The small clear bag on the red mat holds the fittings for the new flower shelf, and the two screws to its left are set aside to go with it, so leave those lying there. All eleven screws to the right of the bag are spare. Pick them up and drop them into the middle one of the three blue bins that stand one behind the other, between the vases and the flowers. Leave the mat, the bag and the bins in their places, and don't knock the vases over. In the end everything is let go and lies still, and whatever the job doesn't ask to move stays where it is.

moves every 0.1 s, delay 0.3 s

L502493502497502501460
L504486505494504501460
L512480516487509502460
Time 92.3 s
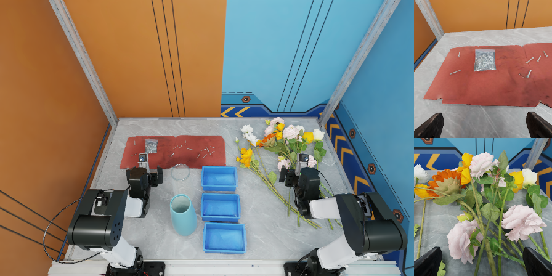C551 R591705376515541590599495486094 L431706378487542590599509510094

L519475528482513503465
L525485532475517505474
L528501526469519506492
L530518519463520506500
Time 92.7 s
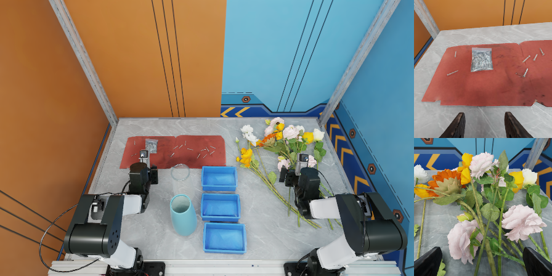C551 R591705376515541590599495486094 L433702381490548587599510505037

L532525514460521506500
L532522512461522506500
L531517511463522506500
L528522506463521506500
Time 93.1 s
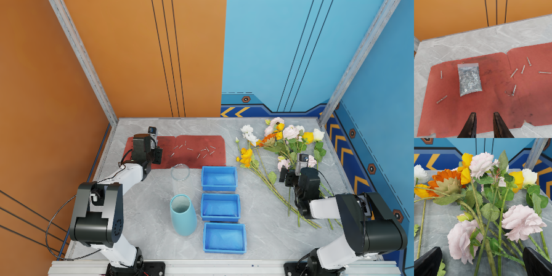C551 R591705376515541590599495486094 L440696396500565576598514487020

L525529501463521506500
L518535490466519506500
L512537482468517505500
L507533477475513504500
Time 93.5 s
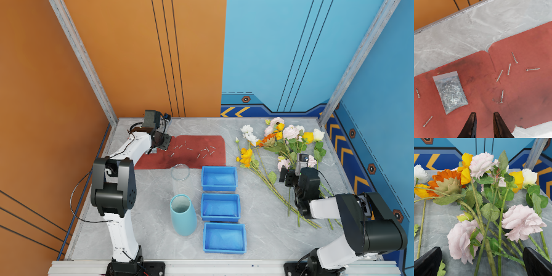C551 R591705376515541590599495486094 L448698408508585552593512465020

L506528481482509502500
L505517483488506501500
L505508488493504500500
L505501493496503500500
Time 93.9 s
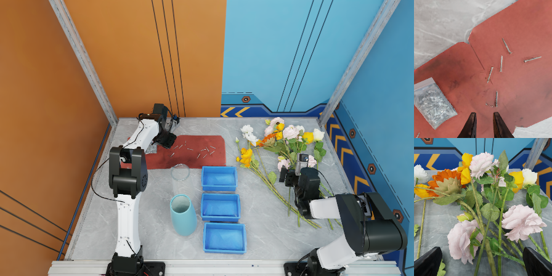C551 R591705376515541590599495486094 L451709409510595528586506450020

L505499495497503500500
L505499494497502500500
L505499495497502499500
L505500495497502499500
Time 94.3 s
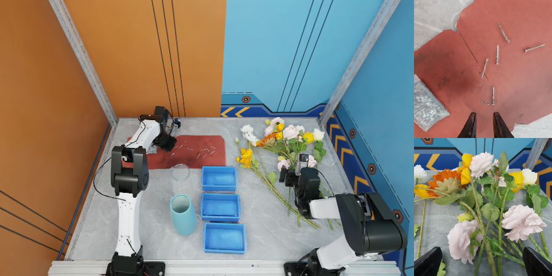C551 R591705376515541590599495486094 L451712407509597522585504448020

L505500495497502499500
L504500495497502500500
L504500495497502500500
L504500495497502500500
L504500495497502500500
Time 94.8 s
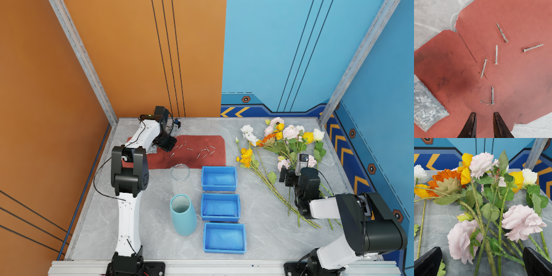C551 R591705376515541590599495486094 L452712407510597522585503447020

L504500495497502500500
L504500496
L503502496
L502503497
L500502498
L500502499
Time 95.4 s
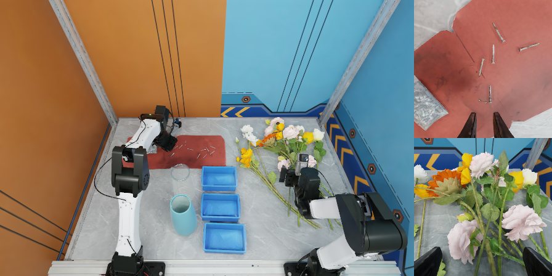C551 R591705376515541590599495486094 L452711406510597521584503446020

L500502499
hold
hold
hold
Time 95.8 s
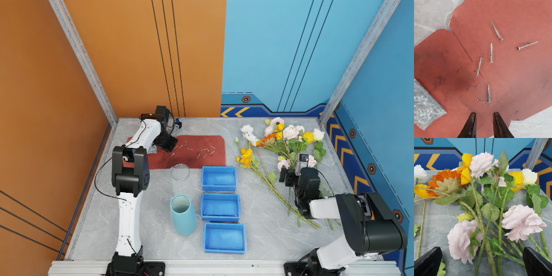C551 R591705376515541590599495486094 L453712406510598520584502446020

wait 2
L501504500
L502506501499500499500
L503508502499500498500
L504509503
L504507504499500498500
L504506505
L503505505500500498500
